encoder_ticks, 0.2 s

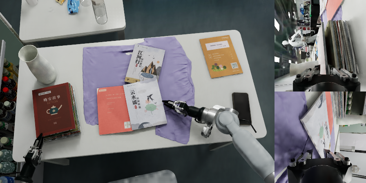R joints -58 34 3 89 -52 33 5, 495 -203 28, 57 74 -37, 22 29 93, 30. L joints 105 -41 -48 -104 50 -20 -14, 437 359 96, 91 -37 -18, -17 7 -98, 21. Camera 185 -4 1133, 33 -7 -94, -20 -98 0
1389,2437,2085,3064,1453,2423,2108,30,3247,1576,1506,863,2612,1824,1884,21

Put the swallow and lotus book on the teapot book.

1408,2437,2061,3063,1461,2409,2106,30,3262,1594,1488,838,2589,1833,1937,26
